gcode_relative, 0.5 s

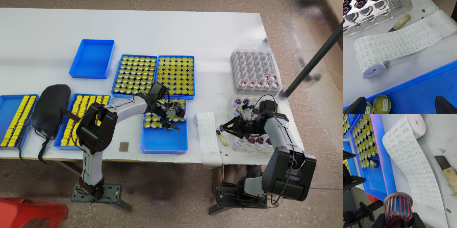R 273 -251 102, 27 68 -68, -17 -67 -73, 30. L 324 -43 70, -10 -77 -63, -92 31 -23, 80. Camera -136 -14 913, 51 1 -86, 3 -100 0

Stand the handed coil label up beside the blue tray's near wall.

T1 G91 G1 X5.4 Y48.4 Z16.4 A18.7 B-3.6 C-2.1 S19.4
T2 G91 G1 X-6.8 Y-23.8 Z19.8 A-17.0 B8.2 C-2.8 S79.7
